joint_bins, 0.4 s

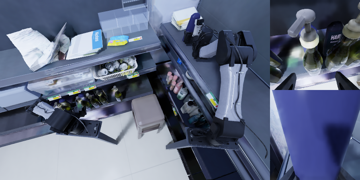R joints -1 147 93 51 -11 -1, 673 -297 597, 99 16 -7, 16 -99 0, 57. L joints 70 202 78 80 50 37, 222 549 178, 88 15 -45, 17 -98 1, 69. Camera -84 -1 1078, 49 8 -87, 8 -100 -5

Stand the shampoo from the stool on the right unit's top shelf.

129 127 127 128 130 127 46 128 128 128 128 128 128 193
